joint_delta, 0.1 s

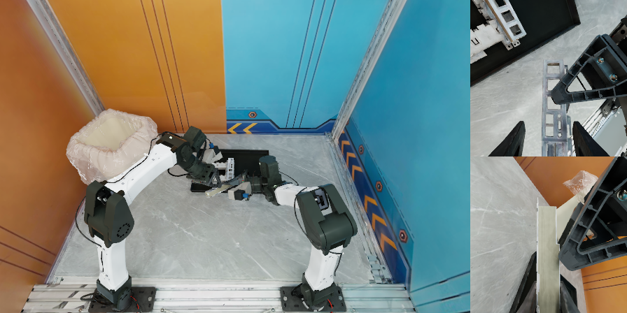R joints 20 105 53 24 -62 -79, 346 -22 138, 9 97 -23, 61 13 78, 21. L joints -30 114 106 -66 28 -6, 341 20 164, -3 -52 -85, -45 -75 48, 50. Camera -122 -57 871, 64 0 -77, 0 -100 0

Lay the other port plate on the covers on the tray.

R500500500500500500490 L489499477528501486501
